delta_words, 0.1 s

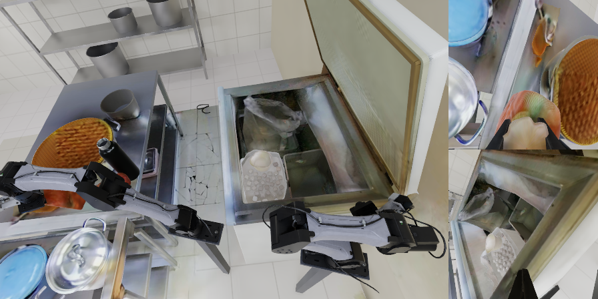R 340 765 300, 10 60 80, 54 64 -54, 0. L -772 673 345, -49 85 18, -36 -39 85, 29. Camera 1243, -11 80 59, 99 14 0

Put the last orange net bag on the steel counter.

R right 0 L left 35 down 21 away 5 tipaway 1 cw 1 tipleft 3 close 29
